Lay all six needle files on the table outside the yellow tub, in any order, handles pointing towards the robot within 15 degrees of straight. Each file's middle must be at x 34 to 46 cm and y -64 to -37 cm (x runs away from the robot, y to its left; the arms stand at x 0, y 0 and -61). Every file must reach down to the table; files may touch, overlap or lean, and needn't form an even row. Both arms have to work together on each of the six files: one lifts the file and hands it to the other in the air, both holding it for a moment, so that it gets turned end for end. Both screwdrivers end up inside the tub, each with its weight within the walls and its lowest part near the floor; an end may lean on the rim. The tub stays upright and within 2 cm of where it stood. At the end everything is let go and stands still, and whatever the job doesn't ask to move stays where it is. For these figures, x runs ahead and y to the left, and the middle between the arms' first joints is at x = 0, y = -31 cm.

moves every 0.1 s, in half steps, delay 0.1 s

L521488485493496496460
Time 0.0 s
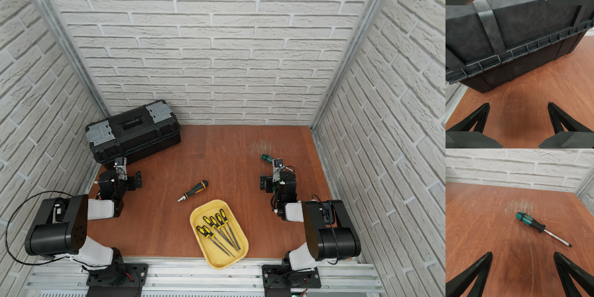C552 R557706374494545589599495509093 L397705372488547588599509509093

L544476471488490493460
L574456450479484489460
L588444435472474485460
L590454420461466480468
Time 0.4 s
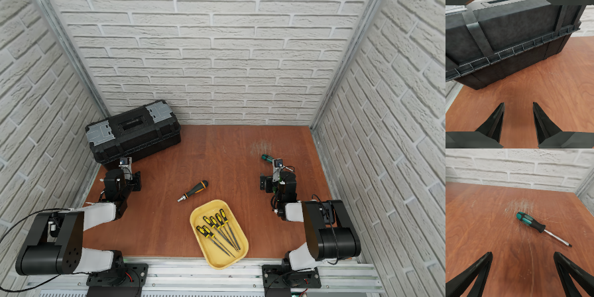C552 R557706374494545589599495509093 L408700368490550586600506508036

L586468408453458480487
L581496393445454482500
L575510384445452487500
L572516382447450490500
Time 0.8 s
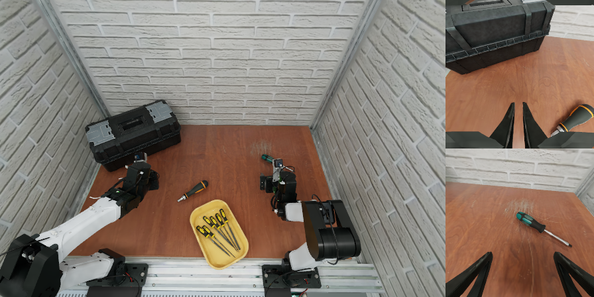C552 R557706374494545589599495509093 L430689359492565576599495515014

L570520384450450493500
L571518386453450492500
L572512389458450492500
L574506393460452492500
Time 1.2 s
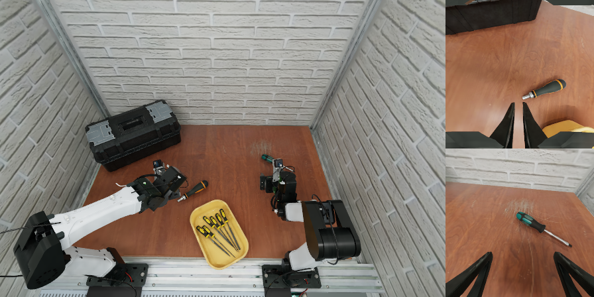C552 R557706374494545589599495509093 L450691343489582556595493530014

L580506394460454492500
L583512394460456492500
L586518393460458492500
L586530393461462494500
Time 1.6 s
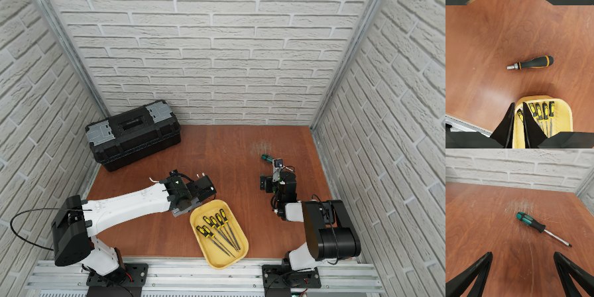C552 R557706374494545589599495509093 L470692330489591539589491545014

L586538396463464496500
L585548402464466497500
L582552407467470496500
L565546423472474499500
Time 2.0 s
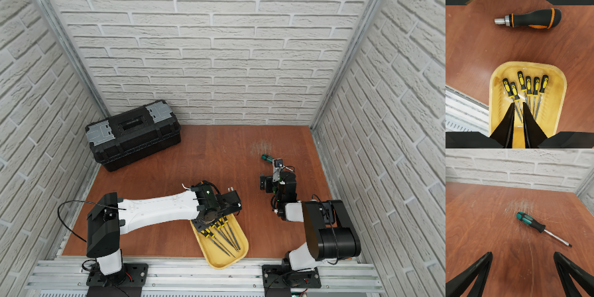C552 R557706374494545589599495509093 L489698315492597522582494557014

L553538434477478500500
L537526452483480501500
L526520462487484501500
L510512476492488505500
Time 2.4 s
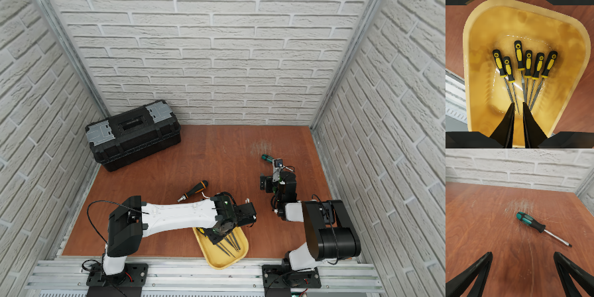C552 R557706374494545589599495509093 L500705306495599511576497565014

L498506485494492506500
L490502489496496507500
L488502493497498508500
L487502494497498508500
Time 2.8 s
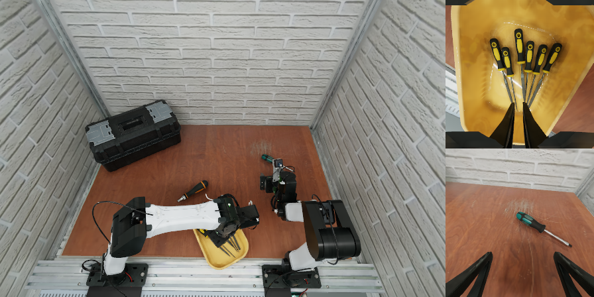C552 R557706374494545589599495509093 L502706305496600509574497567014

L485502493498498511500
L487502494499498509500
L487502494499498509500
L486502496499500506500
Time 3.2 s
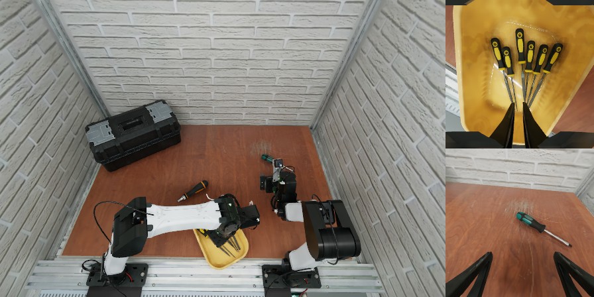C552 R557706374494545589599495509093 L502706304495600508574498568014

L491500499
L494500501
hold
hold
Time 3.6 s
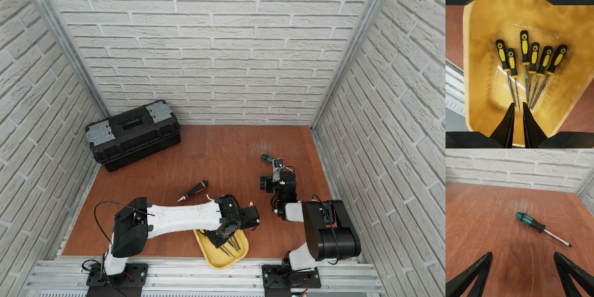C552 R557706374494545589599495509093 L500706304492599508573501568014

hold
L503506502501500498500
L507514504501502494500
L507530507501502494500
L505546508
L503550507
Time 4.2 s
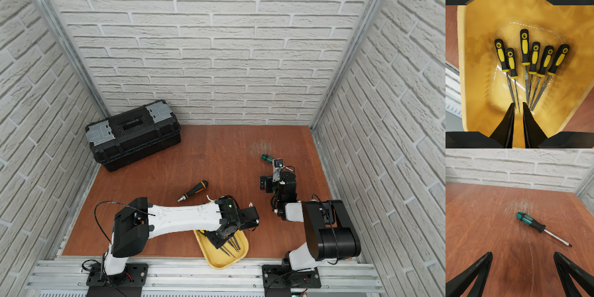C552 R557706374494545589599495509093 L500708304493599508573500568014

L503550507
L501546506501500498500
L501540506
L500532507
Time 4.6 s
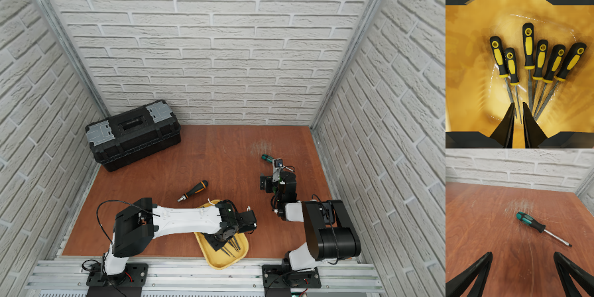C552 R557706374494545589599495509093 L499714303492599508574500568014

L496528507500500500500
L496522507
L496520507
L494516506
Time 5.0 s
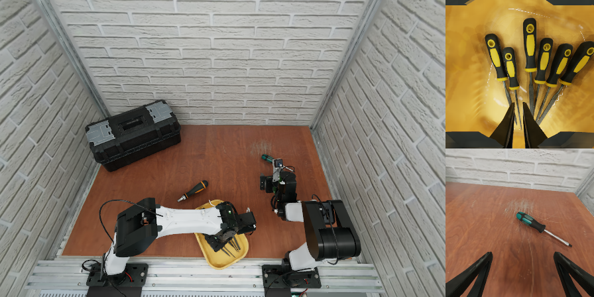C552 R557706374494545589599495509093 L499717304492599508574501568014

L497512505
L497512505
L497510505
L497510505
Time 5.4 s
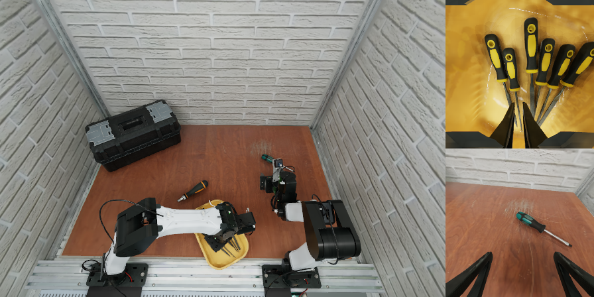C552 R557706374494545589599495509093 L499718304492599508574501568014

L498508503
L501504503
hold
hold
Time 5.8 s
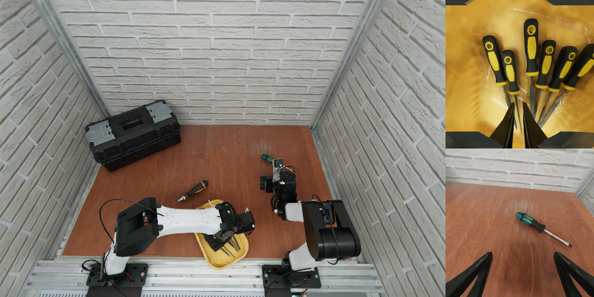C552 R557706374494545589599495509093 L499719304493599508574500568014

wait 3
L499504502500498500500
L500508504500496500500
L500510504
L501512503
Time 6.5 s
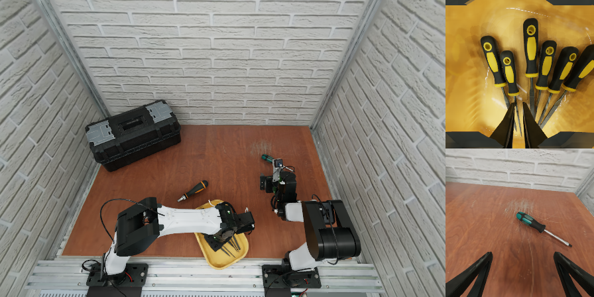C552 R557706374494545589599495509093 L499719304492599508574500568014

L501512503
L501516503
L499520502
L496524502
L498518503
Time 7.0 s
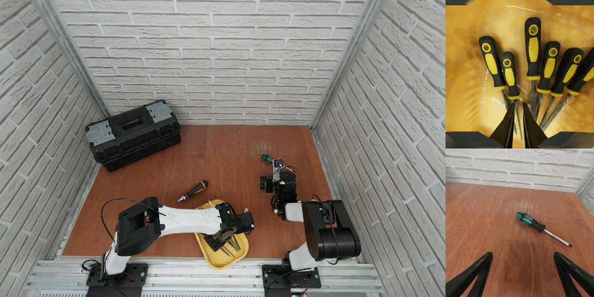C552 R557706374494545589599495509093 L498721304492599507573501568014

L499514502
L499514502
L499514502
L499514502
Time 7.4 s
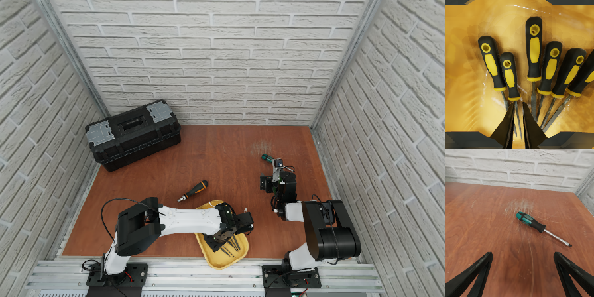C552 R557706374494545589599495509093 L498721304492599507573501568014

L499514502
L499514502
L499514502
R500500500500500500460 L499514502502496501487
R500500500500500500460 L499514502502496501487
R500500500500500500472 L497514501
R500500500500500500492 L497514501
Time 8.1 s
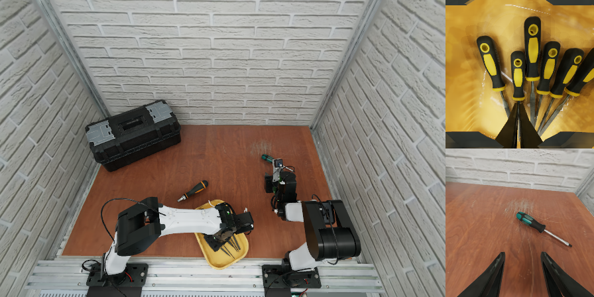C552 R557706374494545589599495509052 L498721305493599508573500568003

L497514501
L497514501
L497514501
L497514501
R497498498 L488498497499498506498
R495498497 L480484494498498511498
R493496496 L473456490497498512498
R493494493501502503500 L468430487495498516498
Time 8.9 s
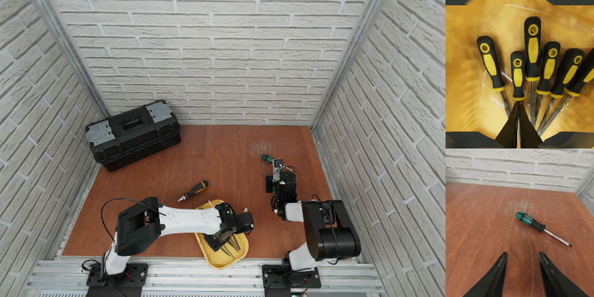C552 R557706374494546589599495509047 L498721305493599508573500568003

R488492490 L482388487489496507498
R486488489504502505500 L500354488483492497498
R482486484504504505500 L508348514465478476498
R478484482504506505500 L507354538452464460498
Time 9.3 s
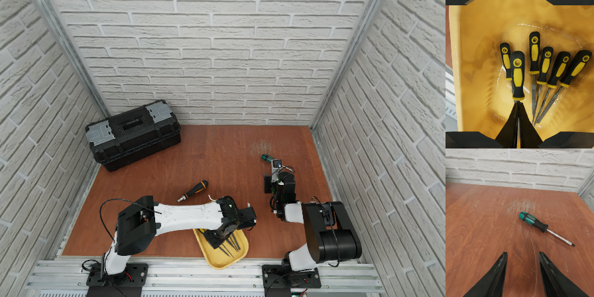C552 R555705373493545589599497510047 L498710304489599501572507569003

R467474474507508507500 L494374567443454452498
R459470467508510510500 L489392578441452447498
R438460449511516516500 L485398580445454442498
R420452436512520519500 L485396580448456437498
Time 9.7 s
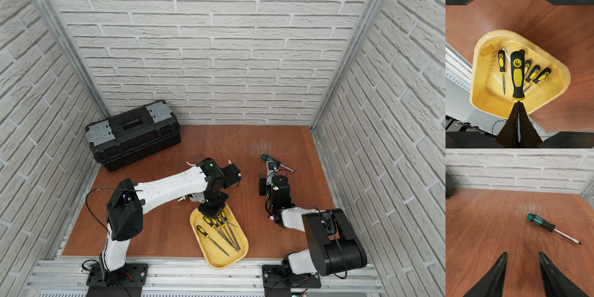C552 R547702368491542590599500510047 L495697321512597478551513585003

R406444424514524523500 L481390587453456433498
R411442420515532526500 L477388594458456431498
R413450424514538527500 L467398595463458434498
R413448436515544528500 L464410595465458438498
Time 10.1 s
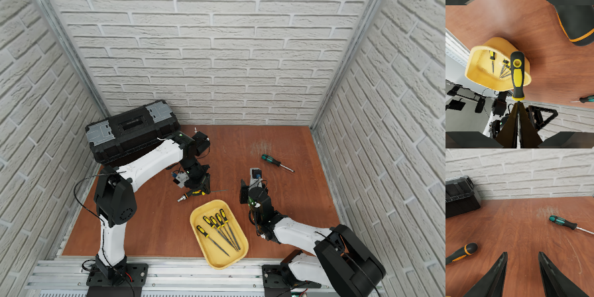C552 R524693355485534593599511512047 L487686341547582468529520594003

R402444460519546533500 L467430579472466447498
R396448475523548535500 L473440566477472455498
R390464490524548536500 L483448546485482467498
R384470501526544538500 L491452537491486473498
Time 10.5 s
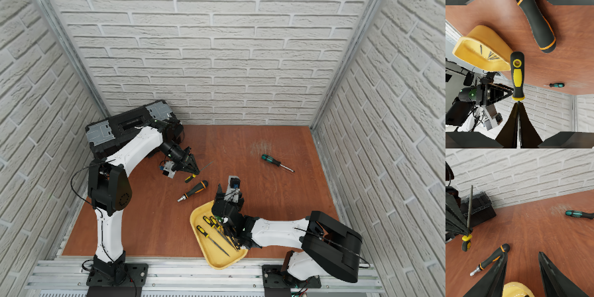C552 R501687347491526596597524503047 L478681357569566472512528595003

R378474511528542539500 L502458515496494481498
R373474515528538541500 L508462503495498485498
R388476529526534538500 L512464496497500489498
R406482540522528533500 L512466496497500489498
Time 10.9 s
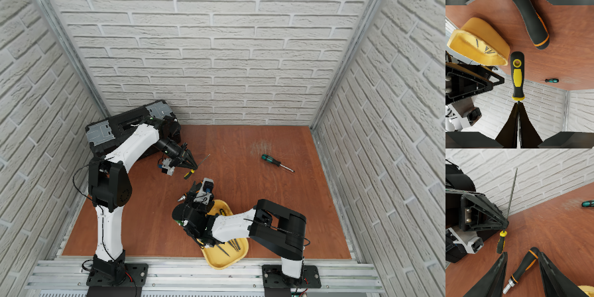C552 R477686350501515599591540493047 L476680361574562473510529595003

R454486551517522522500 L510468495499500490498
R489490559510516514500 L510468495499500490498
R513492555507512504500 L508472495500500493498
R513492551504510500500 L505478496500500493498
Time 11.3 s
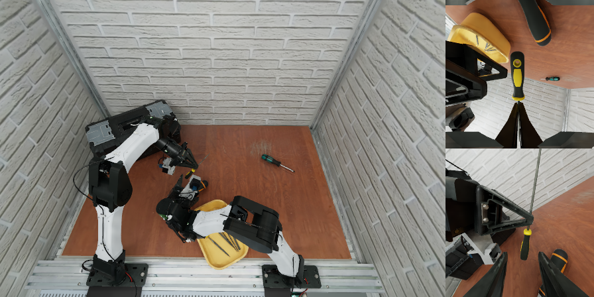C552 R467685355506509599586551490047 L477678360575560473511530595003

R499496528 L503486495
R491502511 L502492497
R488502500 L501494498
R488504500 L499496497
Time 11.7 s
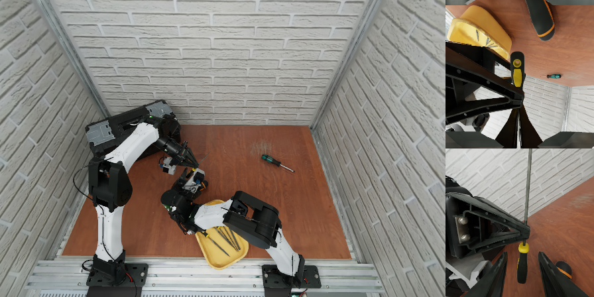C552 R471684362512507599584552486047 L478676360577558472511530595003

R488504500
R488504500
R491504499
R494502499
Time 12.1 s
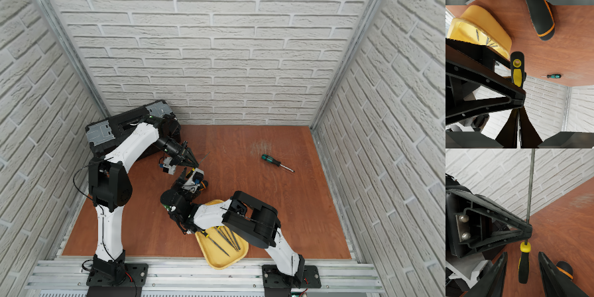C552 R470684362512507599584552486047 L478676360577557472511530595003

R497500498
hold
hold
hold
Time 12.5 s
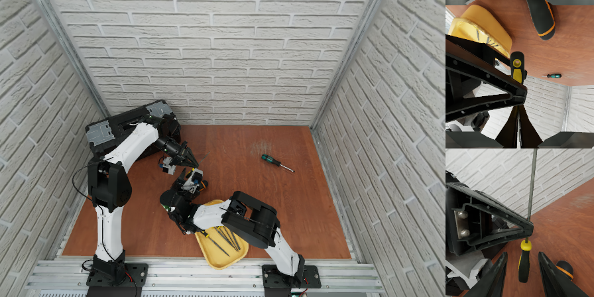C552 R469684362512507599585551486047 L478676360577557473511530595003

hold
hold
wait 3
R500500500500500500460
R500500500500500500460
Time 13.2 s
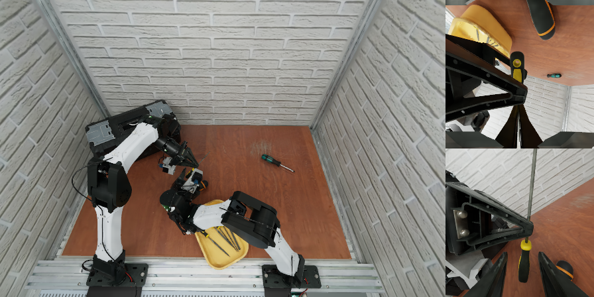C552 R469684362512507599585551486037 L478676360577557473511530595003

R500500500500500500474
R500500500501498503485
R500500500500498500485
R500500500500498500485
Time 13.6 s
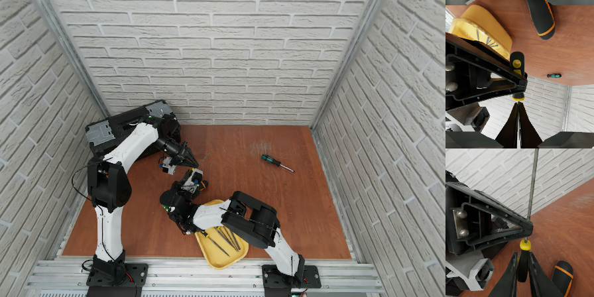C552 R469684362512507599585551486016 L478676360577557473511530595003

hold
hold
hold
hold
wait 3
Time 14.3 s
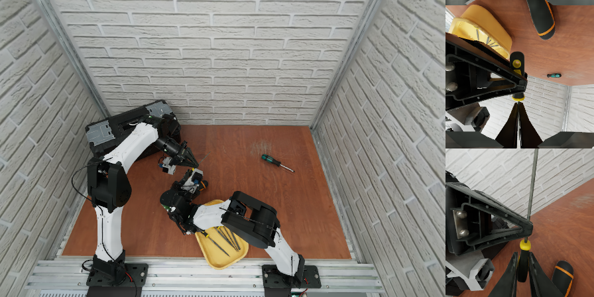C552 R469684362512507599585551487016 L478675360577557473511530595003

hold
hold
hold
L501502503499500502516
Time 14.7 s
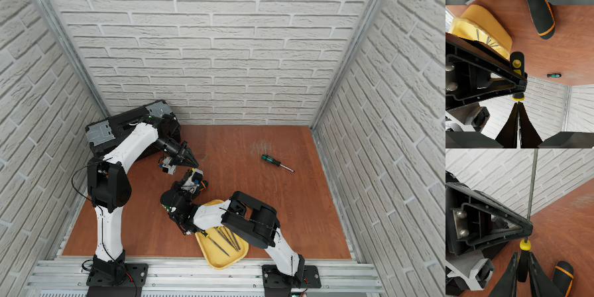C552 R469684362511507599585551487016 L478675360577557473511530595003

L501502503499500502516
L499502502499500502512
R504498500
R504498500
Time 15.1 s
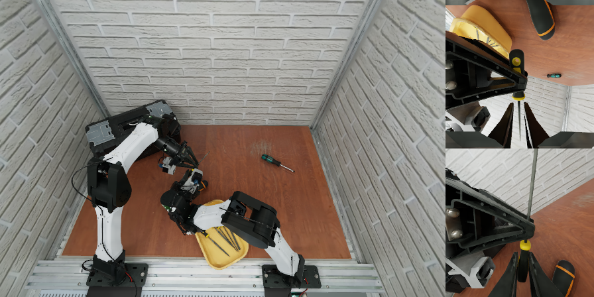C552 R469684362510507599585551488016 L478675360577558473511529595017

R504498500
R517508496 L488494500
R530518490 L474490496495502504500
R554526482491500499490 L475492494499504506500
R568518479483496501490 L478500493500504507500
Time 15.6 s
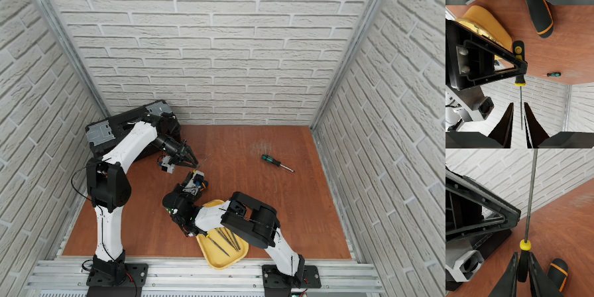C552 R472689361510509599587547487016 L476673360577558474512528595017

R573492477464488501490 L489512488497506508500
R572478479447482498490 L494516487497504508500
R573484477432478493490 L499516483499506509500
R579508472422476482490 L500518481501506510500
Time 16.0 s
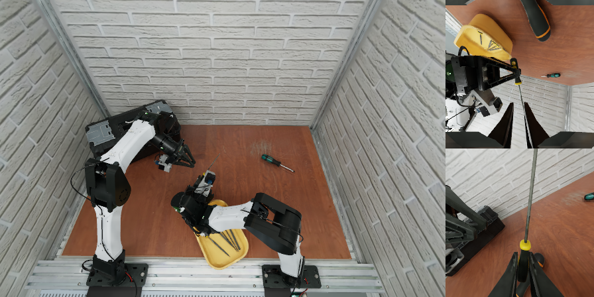C552 R482686357503524597589544486016 L474673360575561473512527596017

R581538468415472473490 L502524471505510515500
R578544466412470471490 L506528461507512519500
R578546473413470474490 L509530444514518527500
R576542477413468476490 L510526435520522532500
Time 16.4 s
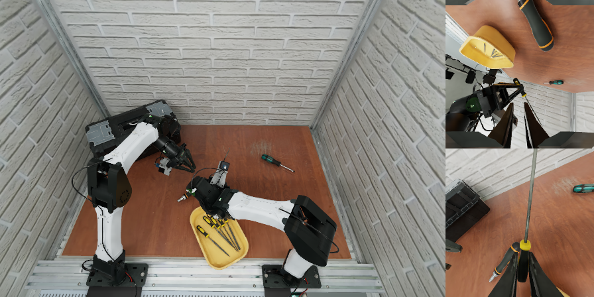C552 R495689356498559581594529481016 L475678356568567469515529595017

R576554488415464477490 L512534413528530541500
R576566496417462479490 L513544400535536550500
R574586506417460481490 L510554386541540559500
R570610513416458480490 L506558386549544561500
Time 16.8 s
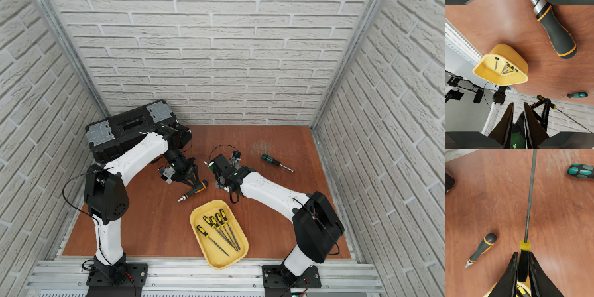C552 R508695357498583555597514482016 L478683343551579466526523594017

R547614504433464486490 L497558392556544561500
R527604495453470492490 L492556400564544559500
R504578486473478497490 L512550418570546551500
R492558490487484501490 L535546432573550546500
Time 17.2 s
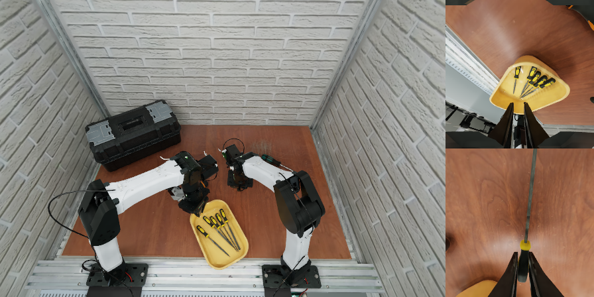C552 R520715360502598521600500492016 L482693316510597478552513584017

R495548497493490503490 L563554457565544531500
R497542498496494502490 L575570471558538524500
R496528502 L559580492538522514500
R496518502 L540572504525510506500
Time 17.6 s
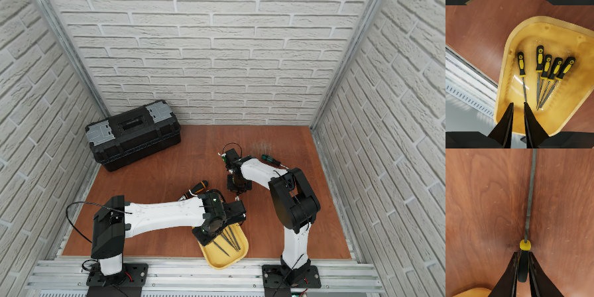C552 R519721359500598517600500498016 L491702302491599505574503567017

R499512502 L512552510513500501500
R500512500 L492544509508498505500
R501512498 L486536508505496508500
R502512497 L489526507505496508500
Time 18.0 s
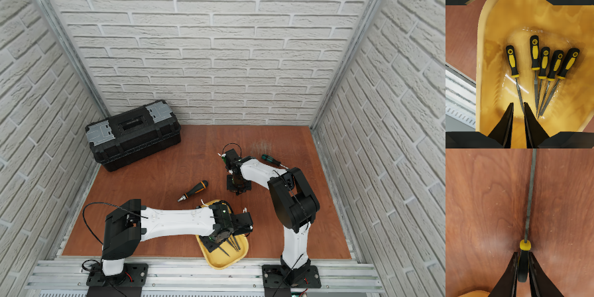C552 R518722359499598518600501498016 L495709302491599511576500565017

R502508497 L490518508506498506500
L489514507506498506500
L489514507506498506500
L489514507504498505500
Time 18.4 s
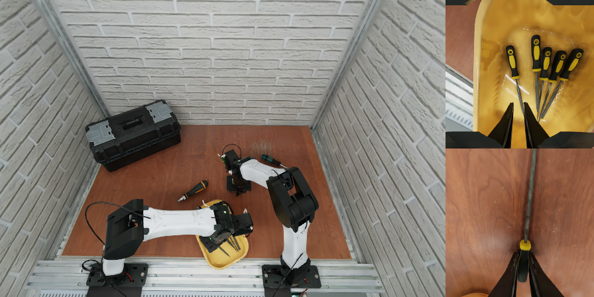C552 R518723359500599517600501499016 L495710302490599511576501565017

L490514505504498505500
L493510503
L497506501
hold
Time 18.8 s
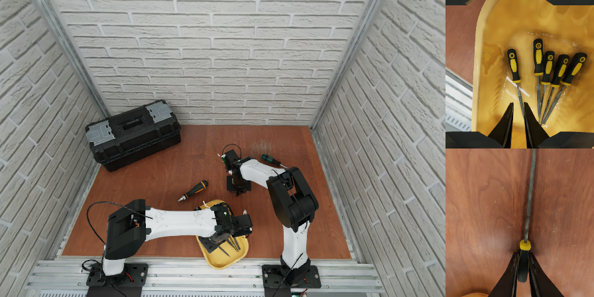C552 R518723359500599517600501499016 L493712303488598513575501566017

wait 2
R500504500
R500508500
R500508500
R500506500
R500506500
R500506500
R500506500
R500506500
R500506500
R500506500
R500506500500502500514 L502508504499500497500
R500506500500502500508 L506516509501500494500
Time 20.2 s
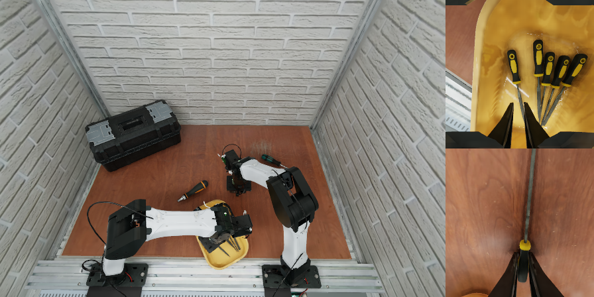C552 R518723359500599517600501499016 L493712303487598513575501566017

R500506500500502500506 L504526509
R503508499 L505528510
R503506499 L504526509
R503506499 L505524510499500497500
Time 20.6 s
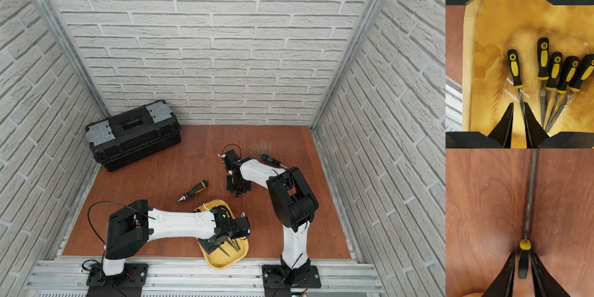C552 R518723359499599517600501499024 L492716303488598513575500566017

R503488499 L503522511
R503468499 L503522511
R503438499 L497524508499502502500
R502408501 L494522506
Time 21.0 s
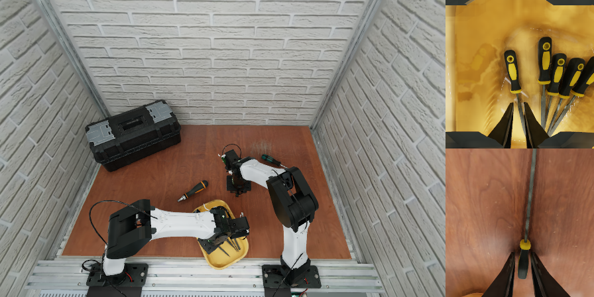C552 R518723358500599516600501499024 L492719303489598513575499567017

R497410508 L497516505
R497426508506500501500 L497510505
R502446501506500501500 L501506506
R502456501 L501506506
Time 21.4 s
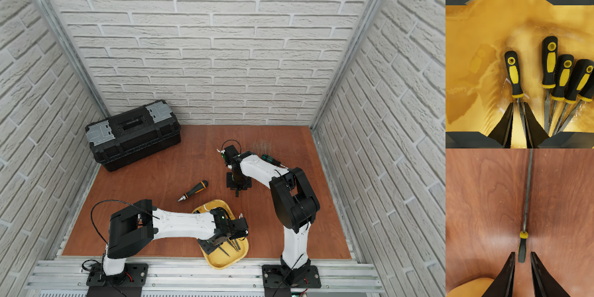C552 R518717359501599514600500499024 L492720303488598513575500566017

R499458506508500503500 L501506506
R497456508508500503500 L500504504
R495460511510500504500 L500504504
R495470511508500503500 L501502503
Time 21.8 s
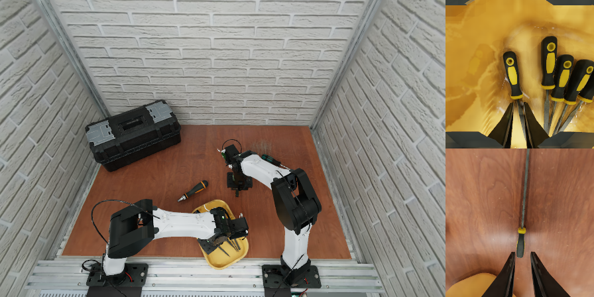C552 R519715358501599514600500499024 L492721304488598513575500566017

R499486506
hold
R502504501
hold
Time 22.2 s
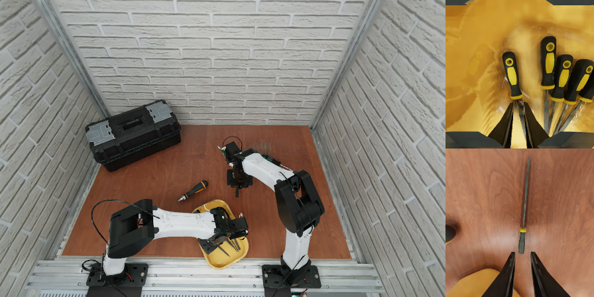C552 R519711359500599517600501499024 L492721304488598513576500565017

R500504500
hold
R499504502
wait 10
R500504500500500500517 L500502500500500500483
R500504500500500500517 L500502500499500502483
R500502500500500500509 L497502498499500502494
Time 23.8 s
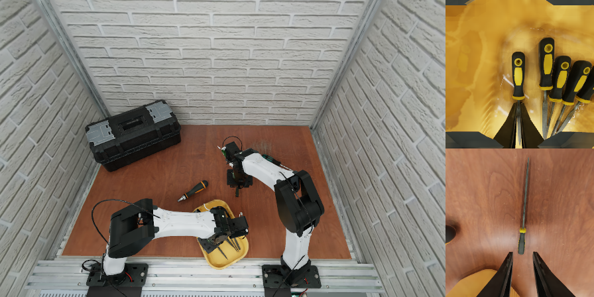C552 R519711359500599517600500499030 L492721304489598514575499566006

L498502496499500502495
L498502496499500502495
L498502496499500502495
R499500497 L488486493499500506495
R498500496 L478470491498500511495
R498498496 L474442486494500513495
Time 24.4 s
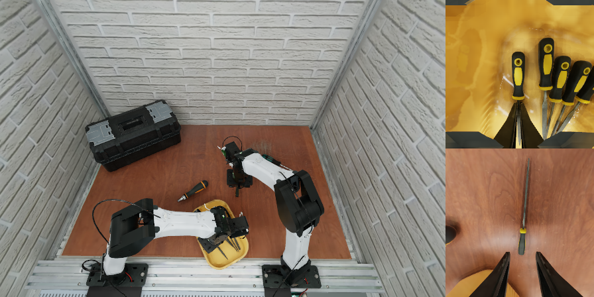C552 R518711359500598517600501499039 L492721304488598513575500566006

R500498496502502501500 L474414481493500512495
R499496494 L488378481485496498495
R497496493 L494352480477490488495
R496494491504502500500 L483354497461474468495
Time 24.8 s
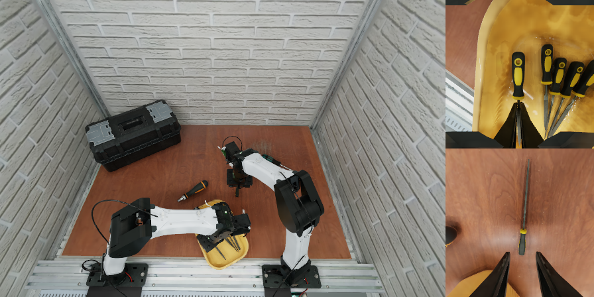C552 R518711360499598518600501498039 L490713303483598508574508566006

R495490490506502501500 L473366516447460453495
R490488486509502501500 L463390540440452448495
R488480485511504502500 L473408554438450445495
R482468484516506505500 L490416565442454442495
